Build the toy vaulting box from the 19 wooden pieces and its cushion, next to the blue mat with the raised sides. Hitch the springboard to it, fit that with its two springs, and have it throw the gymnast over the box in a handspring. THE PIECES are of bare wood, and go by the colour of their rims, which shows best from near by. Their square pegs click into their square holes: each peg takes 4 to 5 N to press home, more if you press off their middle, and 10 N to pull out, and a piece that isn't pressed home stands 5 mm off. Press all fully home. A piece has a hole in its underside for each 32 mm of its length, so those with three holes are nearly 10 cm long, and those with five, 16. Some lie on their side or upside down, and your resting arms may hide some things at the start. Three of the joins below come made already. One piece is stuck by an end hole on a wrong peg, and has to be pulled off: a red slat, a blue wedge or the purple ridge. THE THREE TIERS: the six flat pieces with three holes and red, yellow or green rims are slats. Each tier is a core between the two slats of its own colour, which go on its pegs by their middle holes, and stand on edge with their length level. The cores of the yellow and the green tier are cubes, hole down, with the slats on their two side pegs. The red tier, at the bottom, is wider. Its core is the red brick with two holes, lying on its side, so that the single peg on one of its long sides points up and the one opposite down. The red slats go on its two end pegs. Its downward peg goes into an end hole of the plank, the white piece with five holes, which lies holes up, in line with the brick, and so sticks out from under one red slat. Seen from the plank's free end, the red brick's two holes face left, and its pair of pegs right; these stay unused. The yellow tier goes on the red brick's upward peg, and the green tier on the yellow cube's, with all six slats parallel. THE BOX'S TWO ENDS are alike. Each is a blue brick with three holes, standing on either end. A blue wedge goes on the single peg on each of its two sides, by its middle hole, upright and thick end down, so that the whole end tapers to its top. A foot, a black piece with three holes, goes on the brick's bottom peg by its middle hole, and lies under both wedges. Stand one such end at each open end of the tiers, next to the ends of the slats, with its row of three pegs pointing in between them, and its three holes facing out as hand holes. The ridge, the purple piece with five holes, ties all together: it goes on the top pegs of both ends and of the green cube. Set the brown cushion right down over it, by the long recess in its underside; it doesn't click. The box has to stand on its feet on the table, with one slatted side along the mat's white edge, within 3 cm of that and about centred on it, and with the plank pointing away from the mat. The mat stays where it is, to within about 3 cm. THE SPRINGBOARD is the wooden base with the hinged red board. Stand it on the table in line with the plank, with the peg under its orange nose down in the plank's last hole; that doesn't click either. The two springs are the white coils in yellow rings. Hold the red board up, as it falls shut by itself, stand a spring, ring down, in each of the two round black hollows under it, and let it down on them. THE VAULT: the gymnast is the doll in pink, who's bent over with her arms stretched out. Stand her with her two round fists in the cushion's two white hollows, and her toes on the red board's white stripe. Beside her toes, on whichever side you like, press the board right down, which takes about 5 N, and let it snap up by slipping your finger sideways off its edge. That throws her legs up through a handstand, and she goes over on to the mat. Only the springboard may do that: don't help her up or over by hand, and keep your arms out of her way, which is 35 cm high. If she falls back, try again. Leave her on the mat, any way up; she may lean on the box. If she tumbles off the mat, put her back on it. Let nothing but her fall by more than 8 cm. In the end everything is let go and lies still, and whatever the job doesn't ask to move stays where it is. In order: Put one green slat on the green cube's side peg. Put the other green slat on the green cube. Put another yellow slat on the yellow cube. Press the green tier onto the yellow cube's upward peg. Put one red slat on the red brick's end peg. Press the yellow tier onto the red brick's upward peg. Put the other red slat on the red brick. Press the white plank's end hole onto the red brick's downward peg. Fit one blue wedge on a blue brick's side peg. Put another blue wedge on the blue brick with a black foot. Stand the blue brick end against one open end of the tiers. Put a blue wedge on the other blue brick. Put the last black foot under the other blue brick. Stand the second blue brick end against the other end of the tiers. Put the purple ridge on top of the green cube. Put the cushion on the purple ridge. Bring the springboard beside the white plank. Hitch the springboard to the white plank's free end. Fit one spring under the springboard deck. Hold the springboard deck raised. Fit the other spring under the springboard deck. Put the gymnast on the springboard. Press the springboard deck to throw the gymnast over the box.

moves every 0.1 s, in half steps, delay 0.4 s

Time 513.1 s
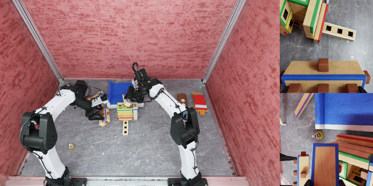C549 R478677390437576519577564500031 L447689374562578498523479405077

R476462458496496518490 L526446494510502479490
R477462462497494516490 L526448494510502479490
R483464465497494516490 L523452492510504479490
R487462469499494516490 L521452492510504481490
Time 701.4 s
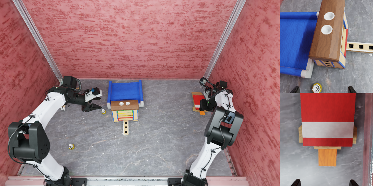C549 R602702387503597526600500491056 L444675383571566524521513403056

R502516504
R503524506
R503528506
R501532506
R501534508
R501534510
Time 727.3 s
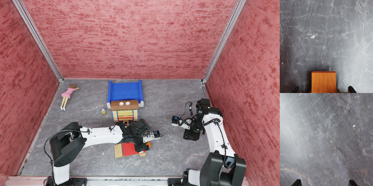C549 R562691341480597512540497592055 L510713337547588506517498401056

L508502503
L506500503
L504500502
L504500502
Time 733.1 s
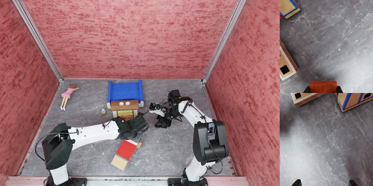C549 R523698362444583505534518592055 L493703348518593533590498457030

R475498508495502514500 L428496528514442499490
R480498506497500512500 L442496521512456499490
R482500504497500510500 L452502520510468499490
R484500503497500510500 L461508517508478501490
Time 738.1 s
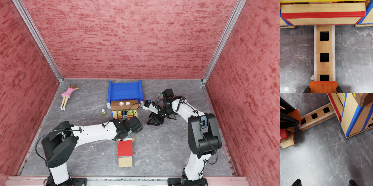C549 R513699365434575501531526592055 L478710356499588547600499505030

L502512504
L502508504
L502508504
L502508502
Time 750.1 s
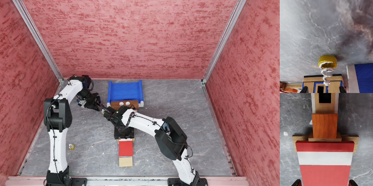C549 R478705343501600500600499503055 L436709394544589490517503599036

L516508499
L516506501
L514504501
L512500501
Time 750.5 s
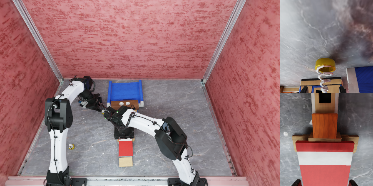C549 R478705343501600500600499503055 L437711395544589491517502599036

L510498499
L510498499
L510498497
L510496497
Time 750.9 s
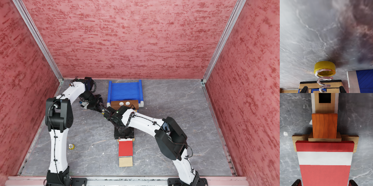C549 R478705343501600500600499503055 L438712395544589491517501599036

L510496497
L510496497
L510496497
L510496497
L508496499
L504494500
L500492502
L500492502
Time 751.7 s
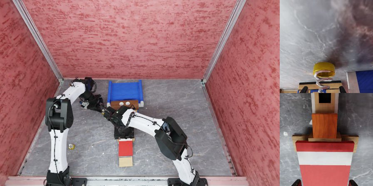C549 R478705343501600500600499503055 L439712395544589491517501599036

L500492502
L500492502
L500492502
L500492502
L500492502
L500492502
L500492502
L500492502
L500492502
L500492502
L500492502
L500492502
L500492502
L500492502
L500492502
L500494502
L500494502
L500494502
L500494500
L500494502
L500496500
hold
L500498500500500500495
L500498500500500500495
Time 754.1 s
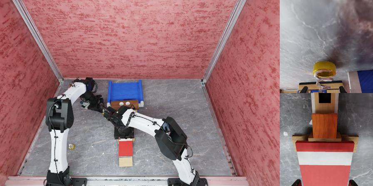C549 R478705343501600500600499503055 L439712395544589491518501598036

L500498500502500500494
L498498500500498500494
L500498500500500500494
L500502500500500500494
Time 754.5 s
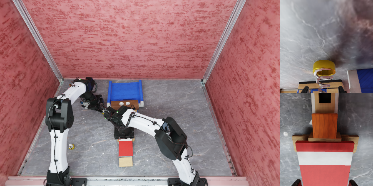C549 R478705343501600500600499503055 L439712395544589492518501598032

L500502500500500500494
L500502500500500500494
L500502500500500500494
L498502500500500500494
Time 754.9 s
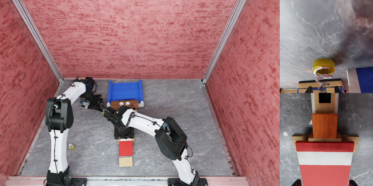C549 R478705343501600500600499503055 L440712395544589492517500598024

L500502500500500500494
L500502500500500500494
L500502500500500500495
L498502500500500500495
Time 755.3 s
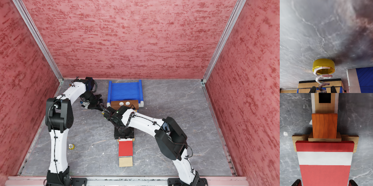C549 R478705343501600500600499503055 L440712395544589492517500598016

L498502500500500500495
L500502500500500500495
L500502498500500500495
L500502498500500500507
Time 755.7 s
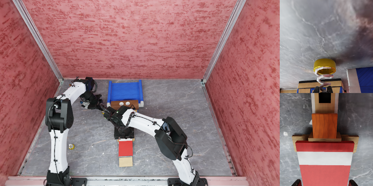C549 R478705343501600500600499503055 L440712395545589492517500598009

hold
hold
hold
hold
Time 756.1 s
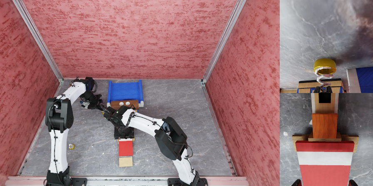C549 R478705343501600500600499503055 L440711395545589492517500599009

hold
R500500500500500500540 L500490500
R500500500500500500540 L500478500
R500500500500500500521 L500456500
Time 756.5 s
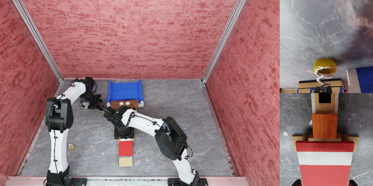C549 R478705343501600500600499503055 L440711395545589492517500599009

L500438502
L500434502
L500442496
L499452490
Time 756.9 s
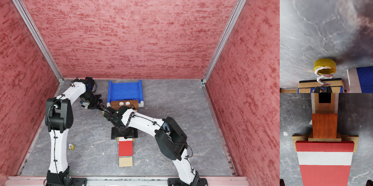C549 R478705343501600500600499503094 L440710395545589492517500599009

L499462488
L499466490
L499470492
L499474494
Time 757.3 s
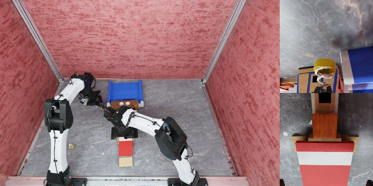C549 R478705343501600500600499503094 L440702396545589494517498598009

L500474496
L498474496
L498472496
L500480496
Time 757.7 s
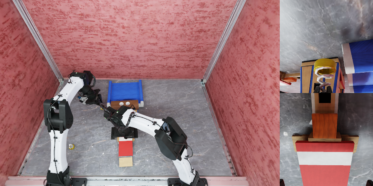C549 R478705343501600500600499503094 L440698395545589493517500599009

L500486496
L500490496
L500490500
L500490500
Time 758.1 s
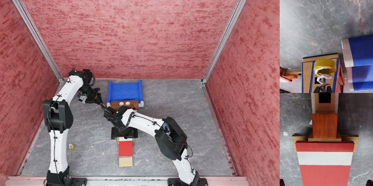C549 R478705343501600500600499503094 L440696395545589492517500599009

L500490500
L500492500
L500492500
L500492500
L500492500
L500492500
L500492500
L500492500
L500494500
L500496500
hold
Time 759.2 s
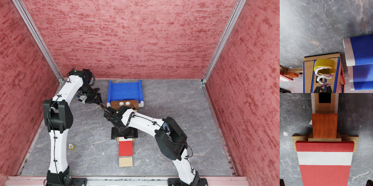C549 R478705343501600500600499503094 L440695395545589492517500599009

hold
R500506500
R500514500
R500520498
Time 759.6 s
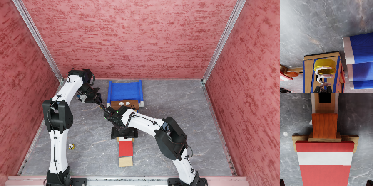C549 R478705343501600500600499503094 L440694395545589492517500599009

R498524498
R496526500
R494530501
R496532500
